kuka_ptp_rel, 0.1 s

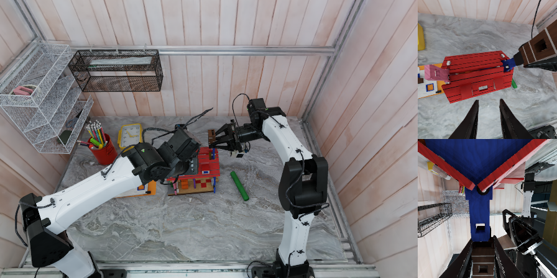R joints 10 113 103 -69 -74 103, 369 -85 265, -9 96 -27, -100 -9 2, 29. L joints -52 96 95 -55 -18 -44, 294 -5 252, 58 -24 -78, -13 -97 21, 35. Camera -124 -62 877, 64 -1 -77, -1 -100 0

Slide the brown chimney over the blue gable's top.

R: PTP_REL {A1 -0.06, A2 -0.02, A3 -0.12, A4 -0.05, A5 -0.02, A6 -0.18}
R: GRIP(17.2)
L: GRIP(34.2)
